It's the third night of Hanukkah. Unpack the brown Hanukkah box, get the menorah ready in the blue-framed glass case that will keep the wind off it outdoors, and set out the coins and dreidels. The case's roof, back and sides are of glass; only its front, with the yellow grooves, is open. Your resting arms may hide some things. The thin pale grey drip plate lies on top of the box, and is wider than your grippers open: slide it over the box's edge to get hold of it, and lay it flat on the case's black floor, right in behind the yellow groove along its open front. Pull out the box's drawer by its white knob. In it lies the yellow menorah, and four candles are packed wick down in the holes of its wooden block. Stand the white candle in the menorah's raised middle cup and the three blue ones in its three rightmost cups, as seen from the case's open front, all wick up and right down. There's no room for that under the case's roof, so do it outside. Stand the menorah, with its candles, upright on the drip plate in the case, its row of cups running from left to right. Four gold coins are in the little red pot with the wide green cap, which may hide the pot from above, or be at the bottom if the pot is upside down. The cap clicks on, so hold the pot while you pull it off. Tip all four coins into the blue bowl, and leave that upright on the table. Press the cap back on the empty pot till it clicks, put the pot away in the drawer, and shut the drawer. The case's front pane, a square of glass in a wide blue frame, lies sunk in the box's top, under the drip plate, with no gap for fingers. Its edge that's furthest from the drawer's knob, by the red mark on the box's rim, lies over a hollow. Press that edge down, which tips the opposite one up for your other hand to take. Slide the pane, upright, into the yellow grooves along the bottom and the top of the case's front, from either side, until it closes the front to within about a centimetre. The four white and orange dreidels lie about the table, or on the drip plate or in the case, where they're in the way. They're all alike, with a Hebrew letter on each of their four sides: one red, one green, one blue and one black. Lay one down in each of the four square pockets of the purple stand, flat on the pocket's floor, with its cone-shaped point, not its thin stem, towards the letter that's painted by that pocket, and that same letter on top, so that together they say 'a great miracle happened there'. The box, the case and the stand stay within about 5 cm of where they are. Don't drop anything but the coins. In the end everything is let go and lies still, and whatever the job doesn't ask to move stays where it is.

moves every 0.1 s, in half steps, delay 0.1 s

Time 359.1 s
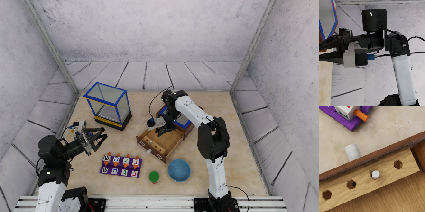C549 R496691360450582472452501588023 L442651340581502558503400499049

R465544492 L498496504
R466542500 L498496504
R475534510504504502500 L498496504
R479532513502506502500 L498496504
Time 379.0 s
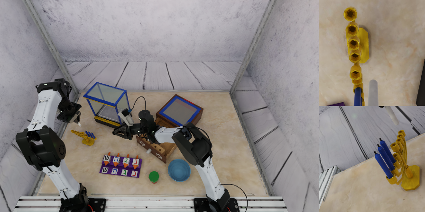C549 R439685361401511494500549587023 L392678372500600507535493594008

R495502510506500504500 L498510466484496499500
R495502510506500504500 L498510466484496499500
R495502510506500504500 L498510466484496499500
R495502510506500504500 L496510466484496499500
R495504510 L498510466484496499500
R497508508 L498510468484496499500
R498510506 L498510470486496499500
R500508504 L498510472486496499500
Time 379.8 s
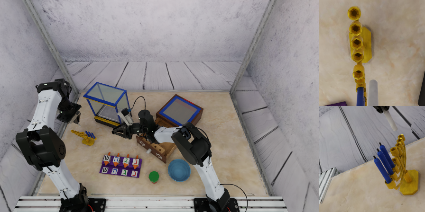C549 R439685362401510494499547588023 L392678371500600506534494594008

R500506504 L498510472486498499500
R500506504 L498510472486498499500
R500506504 L498510472486498499500
R500506504 L498510474486498499500
R500506504 L498510474486498497500
R500506502 L498510474488498497500
R500506502 L498510474488498497500
R500504500 L498510476488498499500
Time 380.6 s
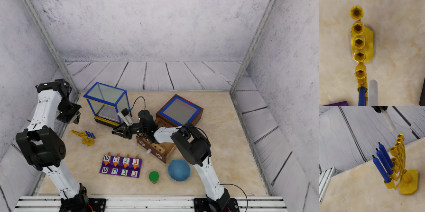C549 R438685362401510494499547588023 L392678371500600506534495594008

L498508476488498499500
L498510476488498499500
L498510476488498497500
L498510476488498497500
L498508476488498499500
L500510476488498499500
L500512470484498497500
L500514464482496497500
L500514464482496497500
L500514468484498497500
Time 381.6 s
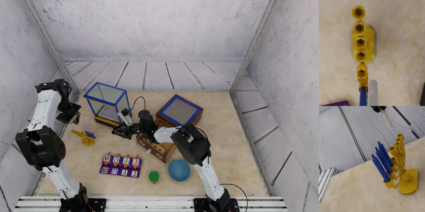C549 R438685362401510494499547588023 L392678370500600505533496594008

L498514470484498497500
L498514470484498497500
L498514470484498497500
L498514470484498497500
L498514472484498497500
L500514476486498499500
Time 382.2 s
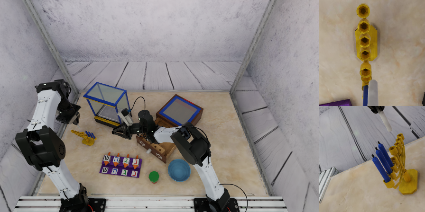C549 R438685362401510494499547588023 L392678369501600503533497594008

L501512480488498499500
L501512482488498499500
L501512482490498499500
L501512482490498499500
L501514482490500499500
L501512484490498499500
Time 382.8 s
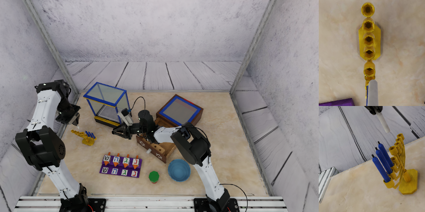C549 R438685362401510494499547588023 L392678369501600502533498594008

L501510484490498499500
L501510484490498499500
L501510484490500499500
L501510484490500499500
L501510484490500499500
L499510484490500499500
L501510484490500499500
L499510486492500499500
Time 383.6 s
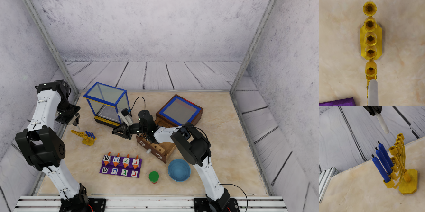C549 R438685362401510494499547588024 L392679368501600501533499594008

L499510488492500499500
L499510488492500499500
L499510488492500499500
L503516488492500499500
L507520486492500499500
L507524486494500500500
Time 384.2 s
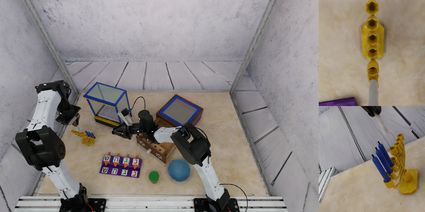C549 R438685362401510494499547588024 L392680367501600499533501595008

L507520491
L504512500
L502504504
L502502506506498502500
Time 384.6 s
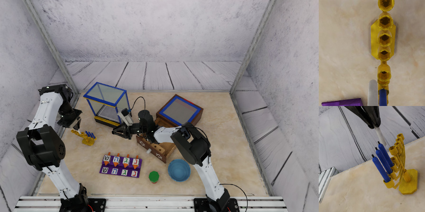C549 R438685362401510494499547588024 L393684365502600495532504595008

L502502504
L502502502
L502502502
hold
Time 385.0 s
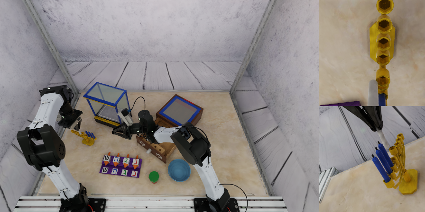C549 R438685362401510494499547588024 L393686365502600495532504595008

L502492504506500502500
L502492504506500502500
L502490504506500502500
L502492504506500502500
L502490504506500502500
L502492504506500502500
L502492504506500502500
L502490504506500502500
L502490504506500502500
L502490504506500502500
L502490504506500502500
L502490504506500502500
L502492504506500502500
